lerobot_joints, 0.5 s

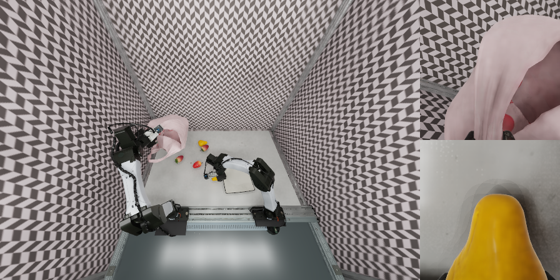R joints 52 120 87 -59 1 -56, 236 -3 31, -2 -2 -100, 96 29 -2, 58. L joints 26 71 86 -40 34 67, 352 378 414, 93 -17 -34, -37 -56 -74, 18. Camera -107 66 900, 63 0 -78, 0 -100 0
{"right_j1.pos": 52.1, "right_j2.pos": 119.9, "right_j3.pos": 87.1, "right_j4.pos": -58.8, "right_j5.pos": 0.8, "right_j6.pos": -55.6, "right_grip.pos": 63, "left_j1.pos": 26.3, "left_j2.pos": 70.9, "left_j3.pos": 86.4, "left_j4.pos": -40.1, "left_j5.pos": 33.5, "left_j6.pos": 66.6, "left_grip.pos": 19}

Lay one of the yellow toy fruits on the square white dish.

{"right_j1.pos": 51.3, "right_j2.pos": 115.6, "right_j3.pos": 96.2, "right_j4.pos": -74.3, "right_j5.pos": 0.6, "right_j6.pos": -55.3, "right_grip.pos": 18, "left_j1.pos": 26.3, "left_j2.pos": 70.9, "left_j3.pos": 86.4, "left_j4.pos": -40.1, "left_j5.pos": 33.5, "left_j6.pos": 66.6, "left_grip.pos": 0}
